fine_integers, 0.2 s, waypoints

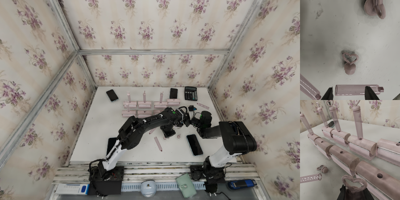R 351 -182 110, 65 72 -25, 70 -69 -19, 21. L 223 -71 68, 0 0 -100, -93 -36 0, 41. Camera -133 56 875, 63 -2 -77, -2 -100 1
35062,-18184,11009,-19905,-6579,-14034,2061,22301,-7126,6840,-25941,17705,98,4103

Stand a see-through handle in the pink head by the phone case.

34449,-19365,11162,-21284,-8001,-12886,1462,24919,-3958,8537,-27382,15224,664,4190
